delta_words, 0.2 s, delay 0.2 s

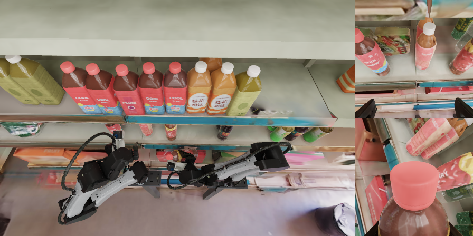R 3 871 279, -54 41 73, 35 -68 64, 63. L -233 737 295, 5 54 84, 100 -2 -4, 93. Camera 1297, 0 86 51, 100 0 0

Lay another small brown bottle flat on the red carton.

R left 26 down 18 near 32 tipaway 4 ccw 15 tipright 11 close 40 L right 0
